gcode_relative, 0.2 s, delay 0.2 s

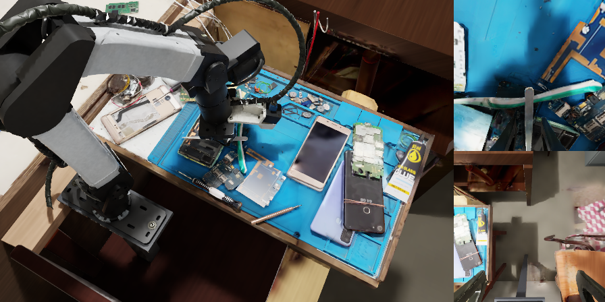R 271 -352 308, 49 0 -87, 0 -100 0, 93. L 224 190 26, 8 -16 -98, -90 -43 -1, 28. Camera -122 -2 709, 41 23 -88, 48 -88 0

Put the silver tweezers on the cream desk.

T2 G91 G1 X-0.4 Y-0.4 Z0.1 A0.0 B0.0 C0.0 S27.6
